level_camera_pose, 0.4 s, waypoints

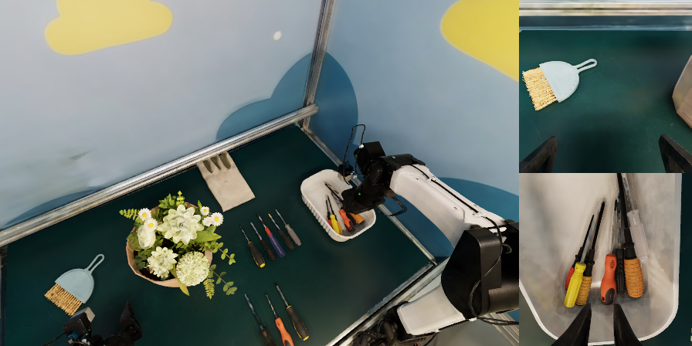R 290 665 340, -4 99 11, 95 1 32, 23. L -366 688 51, -40 43 81, 89 -3 45, 92. Camera 762, 1 82 58, 100 -1 0
R572666335496599511595501532023 L409672263460543581589497545092

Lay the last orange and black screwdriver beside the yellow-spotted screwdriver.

R573687336497599511596500528022
